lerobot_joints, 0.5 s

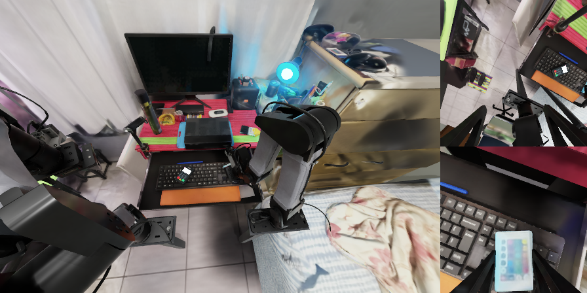R joints 27 107 14 37 5 4, 252 -111 -66, 53 18 -83, 36 -93 2, 56. L joints 47 61 67 -86 4 18, 119 350 207, 15 8 -98, 50 -87 0, 92. Camera -85 2 570, 60 -8 -79, -9 -100 4
{"right_j1.pos": 27.0, "right_j2.pos": 106.7, "right_j3.pos": 14.4, "right_j4.pos": 36.8, "right_j5.pos": 4.7, "right_j6.pos": 3.7, "right_grip.pos": 61, "left_j1.pos": 47.3, "left_j2.pos": 60.7, "left_j3.pos": 67.2, "left_j4.pos": -86.5, "left_j5.pos": 3.7, "left_j6.pos": 17.6, "left_grip.pos": 100}

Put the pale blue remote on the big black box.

{"right_j1.pos": 31.0, "right_j2.pos": 75.5, "right_j3.pos": 14.8, "right_j4.pos": -7.7, "right_j5.pos": 9.8, "right_j6.pos": 9.0, "right_grip.pos": 47, "left_j1.pos": 47.3, "left_j2.pos": 60.7, "left_j3.pos": 67.2, "left_j4.pos": -86.5, "left_j5.pos": 3.7, "left_j6.pos": 17.6, "left_grip.pos": 100}
